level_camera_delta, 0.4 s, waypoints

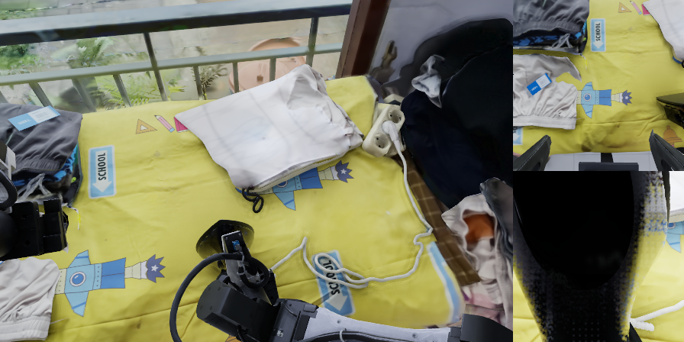R -38 757 235, -26 65 71, 94 3 33, 38. L -314 538 229, -7 87 48, 99 -1 16, 92. Camera 854, 0 86 51, 100 0 0

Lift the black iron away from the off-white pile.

R504502511508509497462 L500500500
